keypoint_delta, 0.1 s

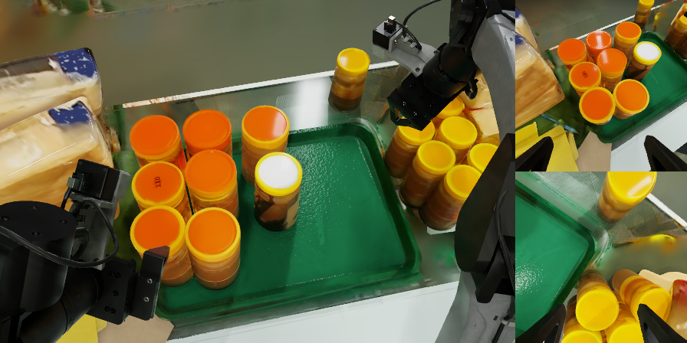R 242 574 486, -12 94 32, 71 -15 69, 74. L -148 486 211, 22 66 71, 95 0 -30, 92. Camera 728, 0 85 53, 100 0 0

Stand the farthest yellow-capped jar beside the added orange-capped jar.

R508515500504500483495511481 L500500500504500499495500502
